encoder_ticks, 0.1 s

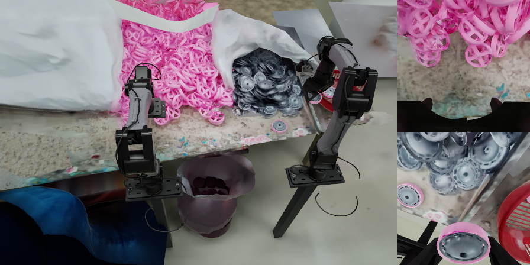R joints -10 95 81 -76 0 -41, 293 -356 129, 0 2 -100, 52 -86 -2, 64. L joints -2 64 55 -61 0 -1, 240 310 139, 33 1 -94, 0 -100 -1, 84. Camera -520 193 1064, 58 -6 -81, -9 -100 0
1934,3129,2974,1184,2043,1579,64,2029,2781,2676,1354,2047,2035,84

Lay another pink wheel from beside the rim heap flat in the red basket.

1856,3162,3043,1136,2057,1482,53,2029,2781,2676,1354,2047,2035,85
